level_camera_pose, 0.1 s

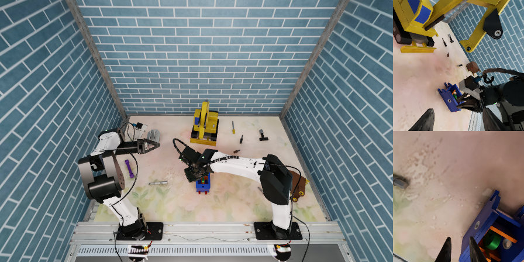R -14 786 359, -24 96 18, 87 13 48, 23. L -186 657 457, 94 23 27, 33 -80 -49, 58. Camera 874, 1 77 64, 100 -1 0
R497696340476596518587513548023 L453664364594523527533420451058

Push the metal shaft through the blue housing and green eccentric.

R488692341457588521571519568023 L453664364594523527534420451058
